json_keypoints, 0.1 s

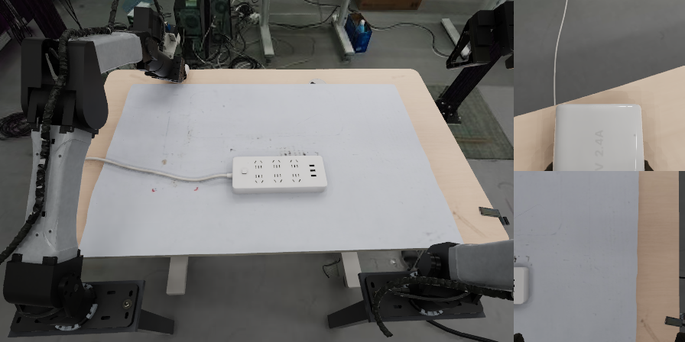R 280 -354 306, 45 1 -89, 1 -100 0, 93. L 638 216 7, 60 -16 -79, -26 -97 0, 48. Camera -72 10 559, 54 -4 -84, -4 -100 2
{"right": {"points": [225.8, -354.9, 412.5, 279.8, -297.4, 305.7, 280.8, -410.6, 305.4]}, "left": {"points": [566.1, 236.2, 101.0, 628.7, 183.6, 6.8, 646.5, 249.4, 6.5]}}

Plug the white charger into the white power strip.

{"left": {"points": [566.7, 236.9, 102.7, 635.6, 205.3, 8.8, 642.2, 229.8, 8.8]}}
